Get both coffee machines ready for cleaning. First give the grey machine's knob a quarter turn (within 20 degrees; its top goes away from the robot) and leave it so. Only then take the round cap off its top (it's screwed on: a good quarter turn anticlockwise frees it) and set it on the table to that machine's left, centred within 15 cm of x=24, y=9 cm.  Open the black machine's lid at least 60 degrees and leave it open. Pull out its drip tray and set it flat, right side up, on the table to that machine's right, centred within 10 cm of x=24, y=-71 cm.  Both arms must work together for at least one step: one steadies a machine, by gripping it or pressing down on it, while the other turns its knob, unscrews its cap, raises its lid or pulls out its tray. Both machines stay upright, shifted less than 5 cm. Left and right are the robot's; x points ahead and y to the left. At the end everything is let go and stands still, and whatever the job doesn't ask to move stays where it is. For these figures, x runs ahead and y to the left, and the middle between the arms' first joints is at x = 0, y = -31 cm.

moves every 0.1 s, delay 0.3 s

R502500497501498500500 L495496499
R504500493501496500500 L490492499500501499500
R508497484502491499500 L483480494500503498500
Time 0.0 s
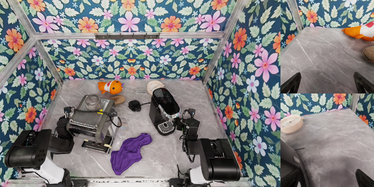C551 R569708370512543590598508483091 L400703373486529595599503514091

R508491478504487498500 L480468491500506497500
R503485483506487498500 L488471493500508498500
R495480481504484496500 L496473491497512497500
R490480477500483494500 L502478487493516497500
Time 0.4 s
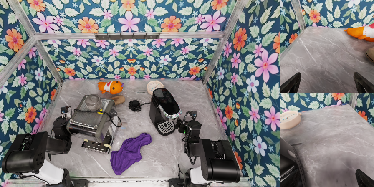C551 R573710365510545589598509484091 L394698371485529595599501516091

R491479469498483493500 L499472482492517497500
R484479460495482491500 L502458476492522497500
R475485453490480491500 L506454470490526496500
R465490456489481494500 L513460467488527495500
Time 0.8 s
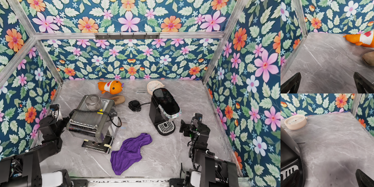C551 R575699359503536593600504495091 L389686367492528596600499509091

R460493463490482498500 L521470467488527494500
R459498468490484501500 L527479468487526493500
R469505477490488502500 L524491475489520493500
R470499480495490502500 L525485474492518495500
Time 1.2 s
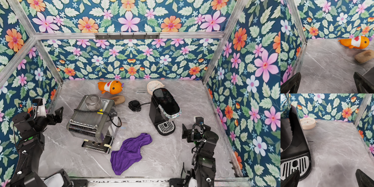C551 R569689348494535593599493510091 L385667361508531595600500491091

R467492481499490503500 L526480473493518495500
R460483480503489503500 L525470470493519496500
R474484486502494503500 L521474476496516497500
R477485487501497504500 L524478475495516496500
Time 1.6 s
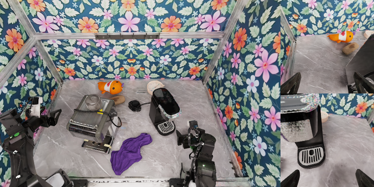C551 R560691342482542589598496522091 L389662355522539589597495478091

R478484486502498504500 L527481472493516495500
R468478483505496505500 L528471469494517496500
R481479488504500504500 L524476475496514496500
R486478491504503505500 L531482476495511496500
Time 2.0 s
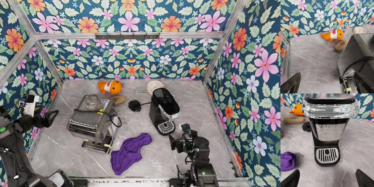C551 R546689336467540586593497537091 L392652348534544583593494465091

R488477493505504505500 L536486478493508495500
R476474489506500506500 L539480479493507497500
R486476494506502506500 L530482484495505499500
R488475502506504507495 L534488487493499501500
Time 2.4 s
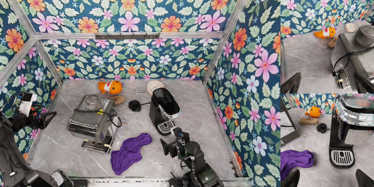C551 R534686330457538582588498547091 L398645343542548577590492457091

R485472508507504509495 L538496491490494501500
R472469506508498510500 L543497494489491503500
R464468510509493512490 L538498498490485504500
R464466516510492514490 L530502505489479505500
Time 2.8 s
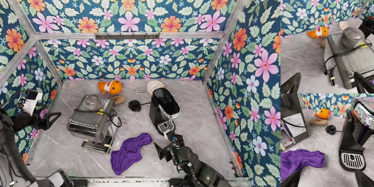C551 R527684327452536580585498552087 L410640340545553572587493451091

R462465519511489514494 L526503509489475506500
R468470513510489512500 L509502512492475505500
R465471512511486512489 L504497514495474505500
R461470513512484512489 L505494514497474505500
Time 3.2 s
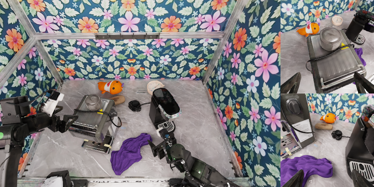C551 R517681330445531578582500558077 L429640336541563566587494451091

R456471517512483512493 L518493509496479506500
R453470518512481512488 L513495507497481505500
R452460517514480514489 L502497506497482505500
R454451517516481516494 L496500504498484504500
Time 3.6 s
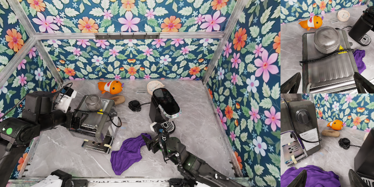C551 R508680335437526573576502565067 L436640338530569566593496463091

R464445512517485516500 L494495500500488502500
R469450509516486514491 L495495499501492501500
R474458507514488512491 L494497500500495501500
R475465509512489510495 L494497500500496501500
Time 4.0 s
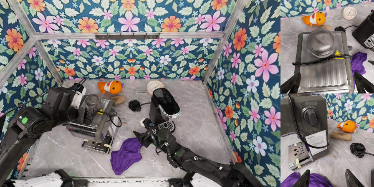C551 R494681342424522561564505577056 L441640340518573566597499475091

R479469508510491508500 L496497500
R483470506510492508500 L496497500
R486471505509493507500 L496497500
R490476503508495506500 L497497500
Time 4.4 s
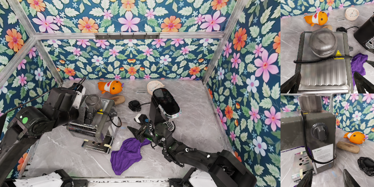C551 R488676344418514555556504583048 L441640340516574566597499477091

R491478503507496505500 L498498500
R490479504507496505500
R489480506507496505500
R488480506507495505500
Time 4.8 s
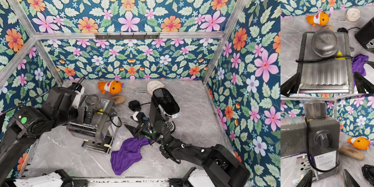C551 R485674345415509552552503585048 L440639340514573567598500479091

R492481504506496504500
R495480503506497504500
R497481502506498504500
R497482502506499504500
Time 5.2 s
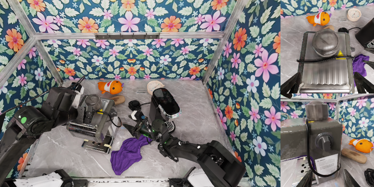C551 R482673346413508549549503587048 L440640340514573567598500480091

R497483502505499503500
R498484502505499503500
R498487502504499503500
R499491501503499502500
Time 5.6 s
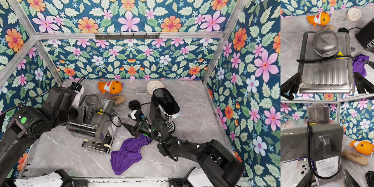C551 R482672346413506548549503587048 L440640340514573567598500480091

R499496500
hold
hold
hold
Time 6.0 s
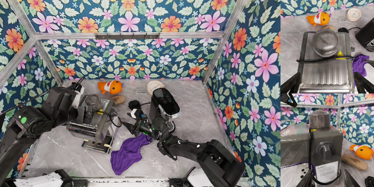C551 R481668347412502548548500588048 L440640340514573567598500480091

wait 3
R496502504499496500500 L500506502
R492503508499491500500 L500512503
R486504514500484500500 L500524506500501500500
R482504515500478500500 L499531507
R485501506500481501500 L500522506
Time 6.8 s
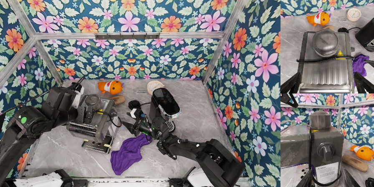C551 R480669349411502546546500589048 L440640341514574566598500480091

R484499498500484501500 L501517508503502498500
R484498493500488501500 L502514509504502497500
R484499497500490501500 L501517507503502498500
R484502499499494500500 L501514506502502498500
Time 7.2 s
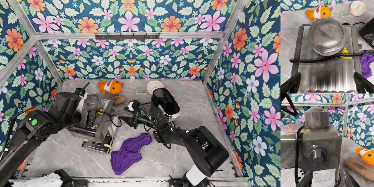C551 R476670355406503534534501594048 L440649341513575565598501479091

R485503497499496499500 L502510505502502498500
R486503497499497499500 L501508504502502498500
R490503497 L501506502
R492507498 L500506501
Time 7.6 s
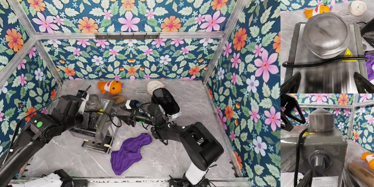C551 R472669356403501526526500597048 L440654343514574565598501479091

R493508498497500498500 L500508501
R493507498 L499509501
R494507499 L499510500
R496507500 L499513500
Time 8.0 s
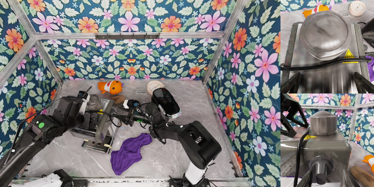C551 R469669356403500524524499597048 L440656344515573566597500478091

R497508500497500498500 L498513499
R498508500497500498500 L498513498
R498508499497500498500 L497513497496500501500
R498507499 L497513497496500501500
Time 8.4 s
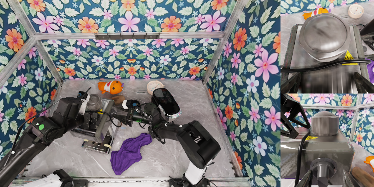C551 R468668356403500523523499597048 L441656344516571569597500477091

R498505499 L497513497496500501500
R499503500 L497513497496500501500
L497513497496500502500
L497512496495500502500
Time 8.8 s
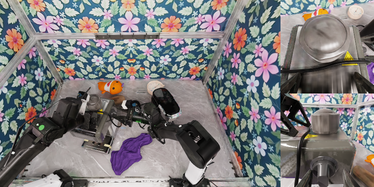C551 R468670355403501523523501597048 L441656344516570569597500477091

L498512495495500502500
L498512495495500502500
L498511495495500502500
L498511495495500502500
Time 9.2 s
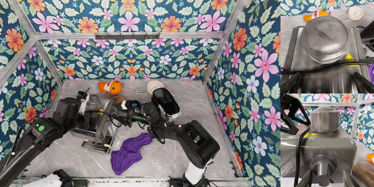C551 R468670355403502523523501597048 L440656345517569570597500477091

L498511495495500502500
L497509495496500501500
L498508495496500501500
L498508495496500501500
L498508495496500501500
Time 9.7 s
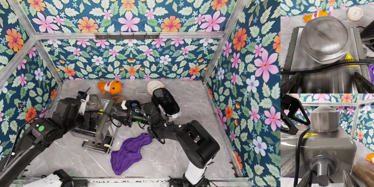C551 R468670355403502523523501597048 L440656345517569570597500477091

L498507495496499501500
L498507495496499501500
L498507495496500501500
L498507495496500501500
L498507495496500501500
L498507495496499501500
L498507495496499501500
R500500500501500501460 L498507495496499501500
R500500500501500501460 L498507495496499501500
R501500501501501501471 L498507495496499501500
R502500505500503500480 L498507495496500501500
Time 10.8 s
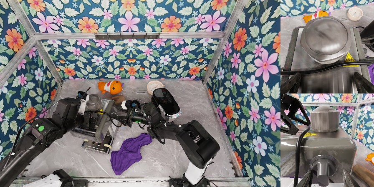C551 R468670355403502523523501597039 L440656345517569570597500477091

R503500505500503500480 L498507495496500501500
R503500505500503500480 L498507495496500501500
R502500505487503503490 L498507495496500501500
R502500504473503507490 L498507495496500501500
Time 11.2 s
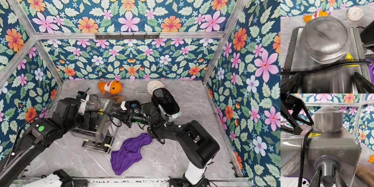C551 R467670354402502521521501598021 L440656345517569570597500477091

R501500504453503511490 L498507495496500501500
R502500504439503515490 L498507495496500501500
R502501504428503517490 L498507495496500501500
R502500504423503518490 L499507494496500501500
R502501503423502518490 L499507494496500501500
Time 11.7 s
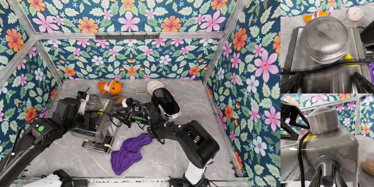C551 R467670354402502521521527594021 L440656345517569570597500477091

R502501503426502517490 L499507494496500501500
R502501503436502515490 L499507494496500501500
R501501503445502513490 L499507494496500501500
R501500503463502509490 L499507494496500501500
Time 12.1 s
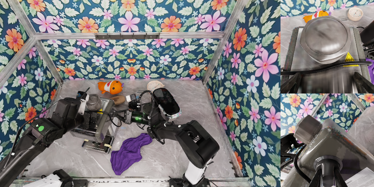C551 R467670354402502521512588546021 L440656345517569570597500477091

R501500502477502505490 L499507494496500501500
R502501503488502502490 L499507494496500501500
R502500503494502501490 L499507494496500501500
R502500503496502501490 L499507494496500501500
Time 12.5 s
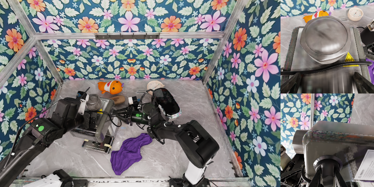C551 R467670354402502521503600505021 L440656345517569570597499477091

R501500502498502500490 L499507494496500501500
R501500502 L499507494496500501500
R501501502 L499507494496500501500
R502500503 L499507494496500501500
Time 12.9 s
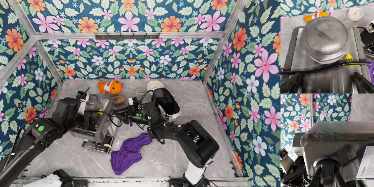C551 R467670354402502521502600500021 L440656345517569570597499477091

R501500502 L499507494496500501500
R501500502 L499507494496500501500
R501501502 L499507494496500501500
R501501502 L499507494496500501500
R501501502 L499502494496502501500
R501500502 L499496494496504501500
R501500502 L499487496497509500500
R501500502 L498479498499514500500
R501501502 L497477502504519497500
R501501502 L498477506509523495500
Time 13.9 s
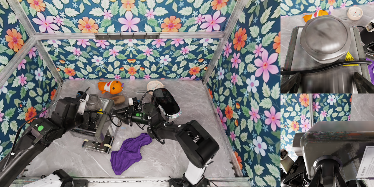C551 R467670354402502521502600500021 L440656345518570569597499476091

R501501502 L500477510513527493500
R501501502 L503476512517530492500
R501501502 L505476515519532492500
R501501502 L507475516521533492500
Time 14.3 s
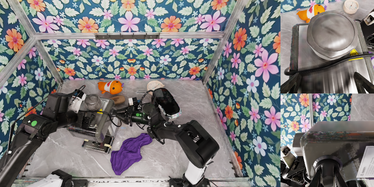C551 R467670354402502521502600500021 L435655345527574562594495465091

R501501502 L507474516522533492500
R501501502 L506471517524533492500
R501501502 L506470518525534493500
L506470518526534493500
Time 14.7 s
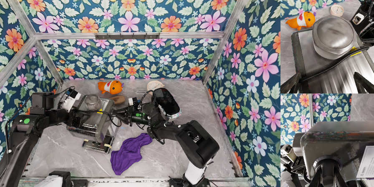C551 R467670354402502522502600500021 L431654347549565557582488443091

L509471517524534495500
L510475516522533497500
L512477514520533499500
L512479513519532499500
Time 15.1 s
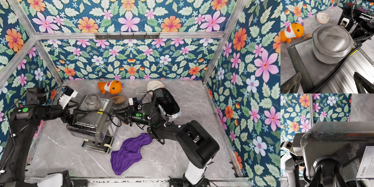C551 R467670354403502523502600500021 L430654352570554546563485424090

L514480512518529499500
L516482510518527499500
L521483507517521500500
L524485505516516500500
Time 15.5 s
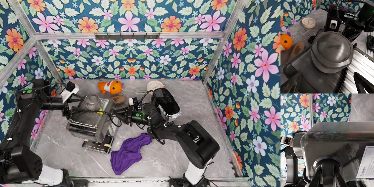C551 R467670354403502523502600501021 L432654357581550529541484410090

L522485504516511500500
L519485508515507500500
L515486511515505500500
L514486512515504500500
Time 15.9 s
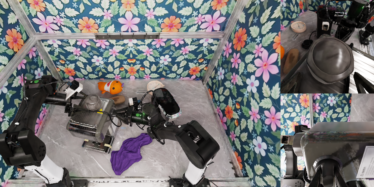C551 R467670354403502523502600501021 L437654358586549514524487404090

L514487512514503499500
L513487511514503499500
L513487511514503500500
L514488510513503501500
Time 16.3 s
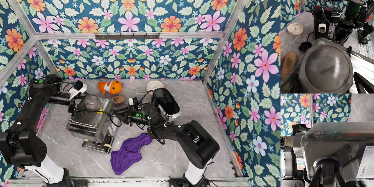C551 R467670354403502523502600501021 L440654359587548513521488403090

L512488509513503501500
L508487508513503501500
L506487507512502502500
L505487507512502502500
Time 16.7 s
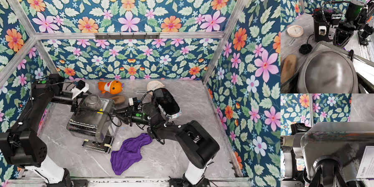C551 R467670354403502523502600501021 L443654360588547513520489403090

L505487507512502502500
L505487506513502502500
L504488506512502502500
L501488506511501501500
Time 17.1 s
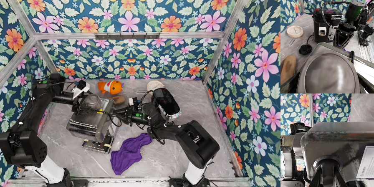C551 R467670354403502523502600501021 L444654360588546513520488403090

L499490505508501501500
L499494504505500501500
L499497502
hold
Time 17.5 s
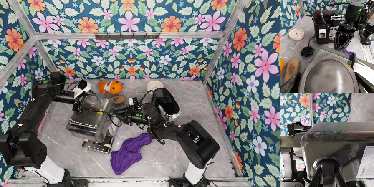C551 R467670354403502523502600501021 L445652361587546515519496402090

hold
hold
L500499498500500500460
L501498497500500500460
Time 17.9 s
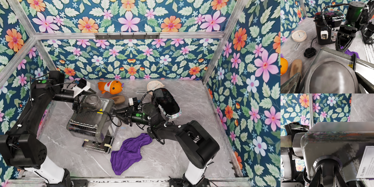C551 R467670354403502523502600501021 L445651361587547516519499402090

L500496498501500500460
L501495497501500499460
L500495498501500499460
L500495498501500500460
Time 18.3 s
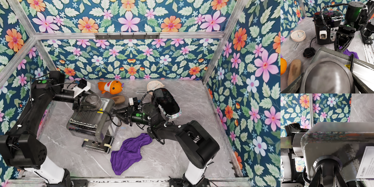C551 R467670354403502523502600501021 L445651361587547515518498402072

L500495498501497500490
L500495498501494499490
L499495499501487499490
L499495501500481500490
R499499498 L499495503499476500490
